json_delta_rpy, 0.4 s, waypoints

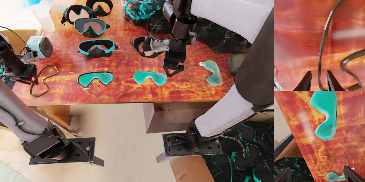R 271 -167 140, 0 0 -100, 97 -25 0, 91. L 297 427 15, -1 0 -100, -10 -100 0, 29. Camera -85 -3 555, 51 -6 -86, -6 -100 3

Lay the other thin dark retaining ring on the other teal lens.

{"right": {"position": {"x": -0.1, "y": 0.0, "z": 0.1}, "grip": 1.00}, "left": {"position": {"x": 0.3, "y": 0.2, "z": -0.6}, "rotation": {"roll": 0.1, "pitch": -0.1, "yaw": 0.0}, "grip": 0.28}}
